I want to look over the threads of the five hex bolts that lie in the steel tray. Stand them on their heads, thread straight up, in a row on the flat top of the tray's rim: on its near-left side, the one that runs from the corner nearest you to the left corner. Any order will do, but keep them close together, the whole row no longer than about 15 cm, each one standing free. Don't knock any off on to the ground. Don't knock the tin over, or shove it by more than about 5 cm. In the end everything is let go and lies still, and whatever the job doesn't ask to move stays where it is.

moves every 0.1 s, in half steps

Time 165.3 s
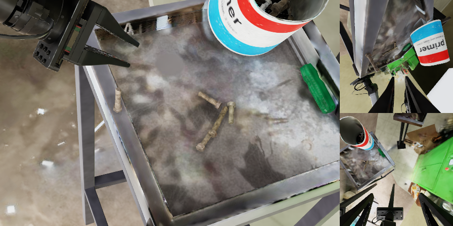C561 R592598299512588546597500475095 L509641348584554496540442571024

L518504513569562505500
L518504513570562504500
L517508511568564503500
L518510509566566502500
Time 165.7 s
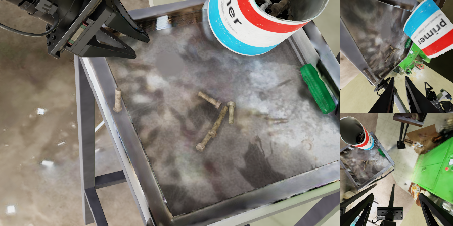C561 R592598299512588546597500475095 L511642351581557491557426535024

L518510509567566500500
L517510506565568499500
L516510504564568496500
L518510504565568495500
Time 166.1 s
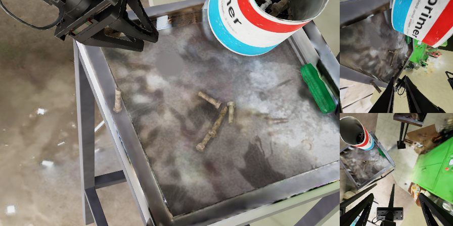C561 R592598299512588546597500475095 L514643353578561484560421493024

L517514502564570494500
L518514500562570493500
L518514500561572490500
L517514497559572489500
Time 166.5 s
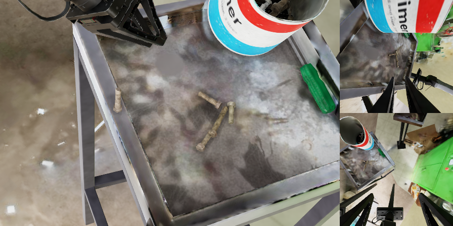C561 R592598299512588546597500475095 L516644354575563479551426456024

L517516497557572488500
L518516496556572486500
L519522494555574485500
L520528492553574484500
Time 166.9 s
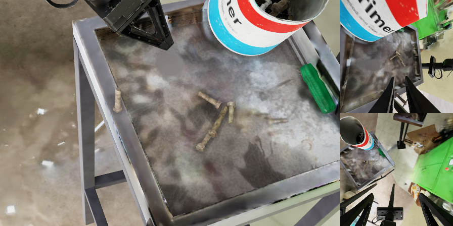C561 R592598299512588546597500475095 L519646355570566472523443421024

L521534490549574482500
L520536487547574481500
L522538487547576479500
L523540485545576478500
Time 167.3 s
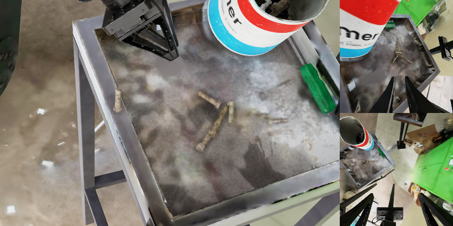C561 R592598299512588546597500475095 L523652355565568465489463408024

L526542484540572478500
L526544479536570478500
L529544479530560479500
L530542479526554479500
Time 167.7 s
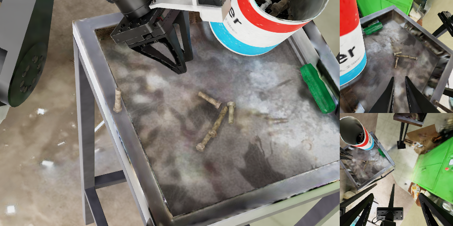C561 R592598299512588546597500475095 L527658354560569459457484411024

L529536483516538486500
L529530488510528489500
L517520488504516493500
L509512491500510496500
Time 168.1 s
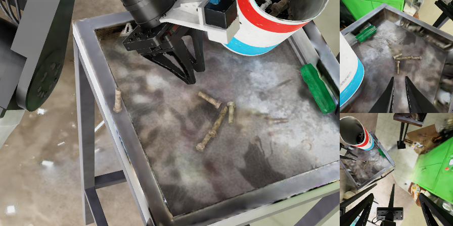C561 R592598299512588546597500475095 L531662353558569456446493416024

L503508490498506499500
L502508492
L502508492
L502508492
L502506492
L502506492
L502506492
L502506492
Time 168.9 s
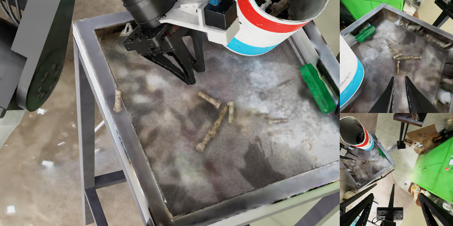C561 R592598299512588546597500475095 L531662353558569456445493417024

L502506492
L502506492
L504506493
L504504493
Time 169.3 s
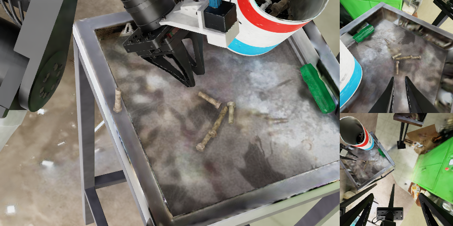C561 R592598299512588546597500475095 L531663352557569455444492418024

L502500496
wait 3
L514504498500500496500
L530510499504498493500
L537518494504500491500
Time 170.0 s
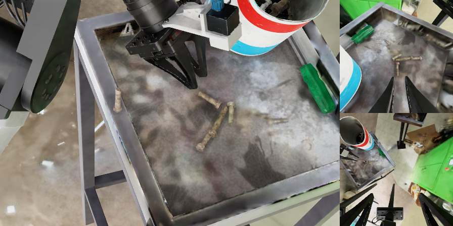C561 R592598299512588546597500475095 L532664351557569455443493418024

L538526490502500492500
L530520495502500492500
L520518501502498492500
L510518503501496494500
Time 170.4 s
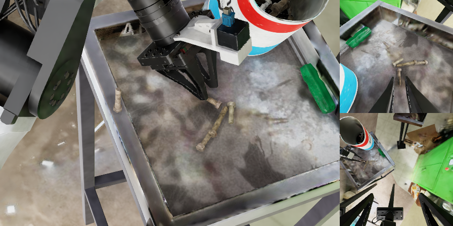C561 R592598299512588546597500475095 L536667350557568454441495419024

L505518503498496495500
L503512504499496497500
L501508503500496500500
L500508500
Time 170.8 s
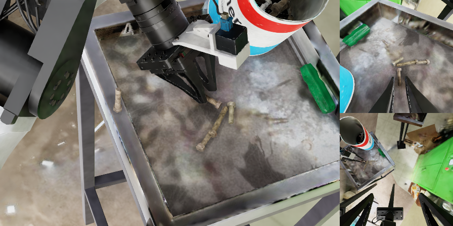C561 R592598299512588546597500475095 L536669349557568455441495419024

L500506500
L501504503
L502500505
L501500503
L501500503
hold
L500500504
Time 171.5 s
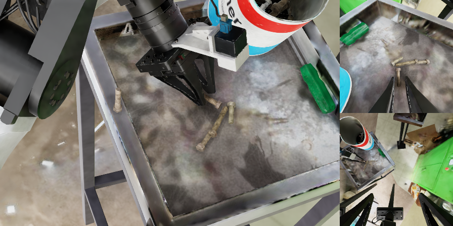C561 R592598299512588546597500475095 L536670349557568454441494419024

L500500504
L503498504
L502498505
L502498505
L502498505
L502500505
L502502505
L503502504
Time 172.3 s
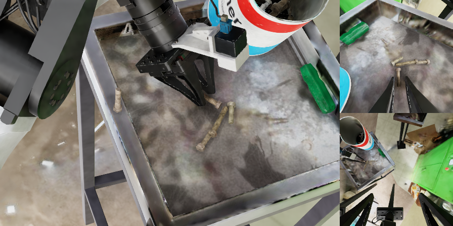C561 R592598299512588546597500475095 L536670349557568454442494419024

L500504504
L501504503501498498476
L501504503501498498476
L499502502500500500491
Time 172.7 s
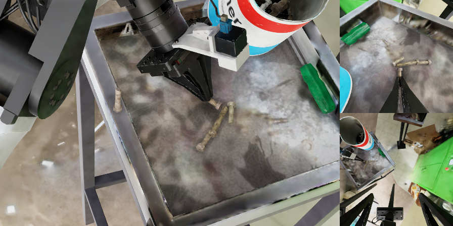C561 R592598299512588546597500475095 L536670349558568455442495419006

L497502501500500500495
L497502501500500500495
L497502501500498500495
hold
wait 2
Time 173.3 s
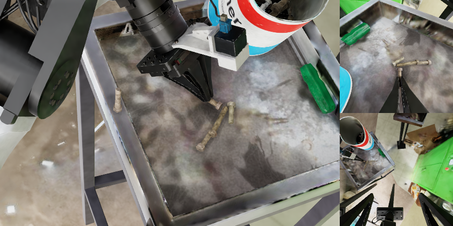C561 R592598299512588546597500475095 L536670349558567455442495418006

L496502503
L497502501
L497502501
L496502503
L496502503
L496502503
L496502503
L496502503
L496502503
L496502503
L500476509508500502495
L502450514512500499495
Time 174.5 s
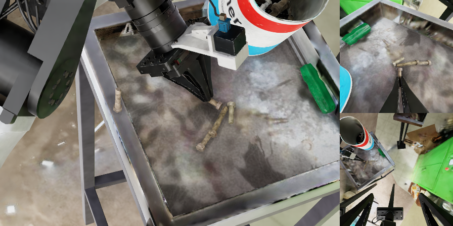C561 R592598299512588546597500475095 L536670350559567455443495418006

L499432515509498500495
L499414515505494498495
L488396514495482502495
L479386512486474506495
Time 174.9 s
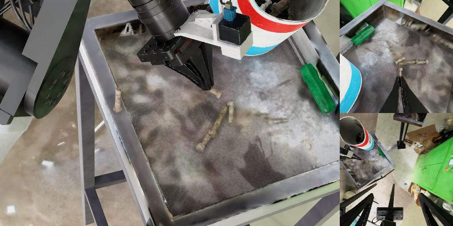C561 R592598299512588546597500475095 L535664352557570458446494416006

L462392514474460512495
L451404518467450517495
L439422514459442520495
L436434515453436521495
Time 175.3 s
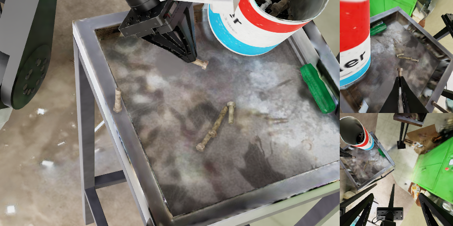C561 R592598299512588546597500475095 L527654356560571463469478408006

L436446511451434522495
L436454508448432523495
L438462507449430521495
L439466505449430521495
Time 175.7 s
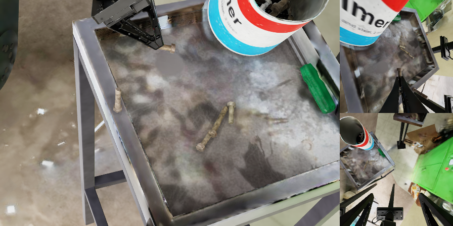C561 R592598299512588546597500475095 L516652358561571466506453412006

L443466507450430520495
L449468512453430517495
L454468511453428517495
L458468508456428516495
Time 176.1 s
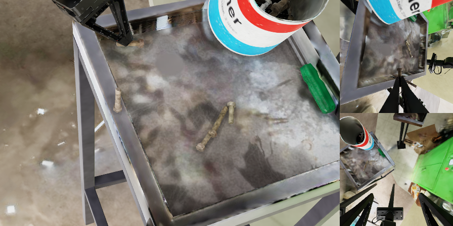C561 R592598299512588546597500475095 L507652359563571469537437432006

L464464509456428516495
L468462511457428514495
L472462511455428513495
L475464510455428513495
